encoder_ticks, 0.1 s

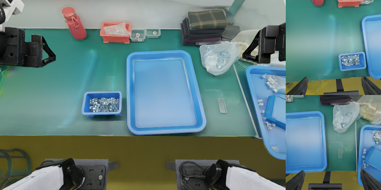R joints -14 78 98 -85 -5 -12, 272 -279 307, 45 0 -89, -1 -100 0, 92. L joints 12 76 92 -80 9 15, 279 267 291, 46 -5 -89, -7 -100 1, 88. Camera 59 3 557, 41 0 -91, 1 -100 0
1893,2932,3164,1083,1987,1915,92,2189,2911,3098,1133,2147,2214,88

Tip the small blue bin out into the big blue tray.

1893,2932,3164,1083,1987,1915,92,2218,2870,2988,1205,2269,2354,79
